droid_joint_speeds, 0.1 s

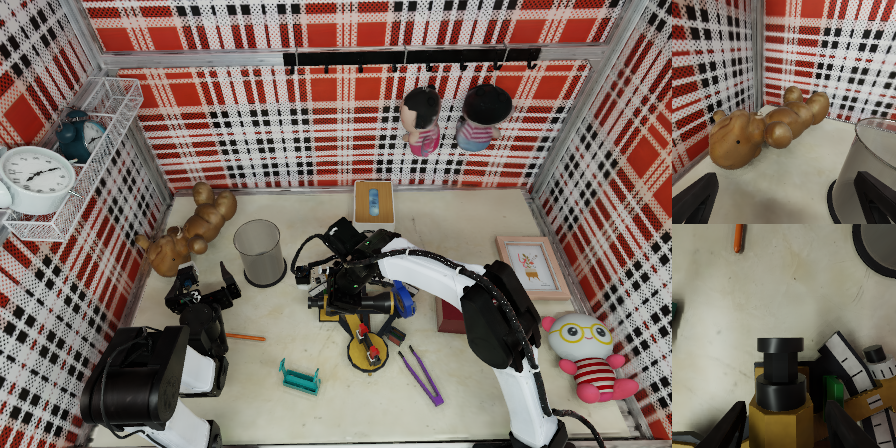R joints 44 123 99 -47 -17 -42, 322 67 86, 2 42 -91, 100 -3 0, 56. L joints 0 91 9 79 -19 -5, 357 357 153, 94 33 -5, 33 -94 8, 93. Camera -124 52 898, 64 0 -77, -1 -100 -1

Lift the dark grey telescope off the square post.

[0.00, 0.00, 0.00, 0.00, 0.00, 0.00, 0.43, 0.00, 0.00, 0.00, 0.00, 0.00, 0.00, 0.01]
